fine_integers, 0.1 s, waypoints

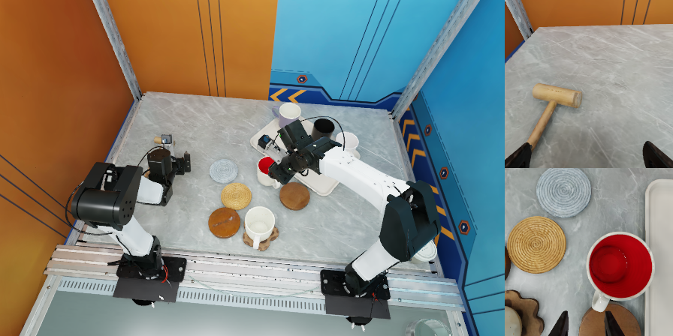R 292 -43 136, 29 40 -87, 82 -57 1, 29. L 381 321 66, 91 14 -40, 12 -99 -7, 93. Camera -192 10 867, 56 2 -83, 8 -100 3
29248,-4340,13556,-25141,-13154,-6709,2942,38123,32070,6601,-25214,-994,-16495,9300

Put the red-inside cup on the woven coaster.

37635,-5299,11878,-25691,-12783,-6183,3556,38135,32076,6619,-25209,-997,-16502,9300
